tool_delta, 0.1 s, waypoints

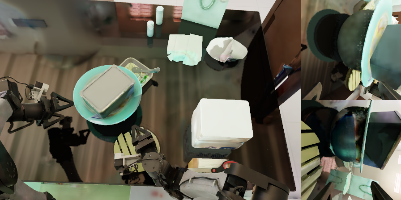R -31 796 261, -45 29 84, -18 -96 24, 60. L -290 792 345, 73 60 32, 56 -80 21, 91. Camera 903, 2 90 44, 100 -2 0

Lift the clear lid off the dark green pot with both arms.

R506537510483499507501 L516517493490502497501
